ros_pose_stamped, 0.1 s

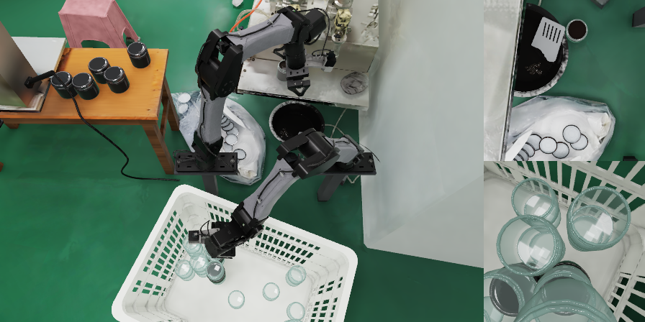R -256 201 259, 0 49 -87, 100 4 3, 60. L 217 -76 481, -1 -26 -97, -100 0 1, 91. Camera -492 109 1302, 46 0 -89, 0 -100 0
right_pose: {position: {x: -0.2564, y: 0.2005, z: 0.2590}, orientation: {x: -0.669, y: -0.699, z: -0.185, w: 0.174}}
right_gripper: {position: 0.0601}
left_pose: {position: {x: 0.2171, y: -0.0763, z: 0.4809}, orientation: {x: 0.700, y: -0.702, z: 0.090, w: 0.094}}
left_gripper: {position: 0.0911}

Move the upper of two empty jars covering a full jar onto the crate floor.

right_pose: {position: {x: -0.2743, y: 0.1436, z: 0.2797}, orientation: {x: -0.713, y: -0.652, z: -0.203, w: 0.163}}
right_gripper: {position: 0.0548}
left_gripper: {position: 0.0919}
